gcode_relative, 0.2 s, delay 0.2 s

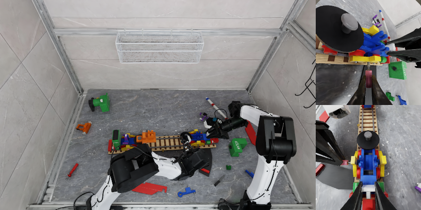R 355 -206 74, -5 71 -70, 100 6 0, 24. L 273 -147 52, 71 -44 -55, 5 -74 67, 12. Camera -120 65 888, 64 -1 -77, 0 -100 1

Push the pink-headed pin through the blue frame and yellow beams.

T1 G91 G1 X-0.3 Y-0.1 Z0.1 A-0.1 B0.1 C-0.2 S17.3
T2 G91 G1 X-0.8 Y-0.5 Z-0.7 A-0.4 B0.1 C-0.2 S0.0
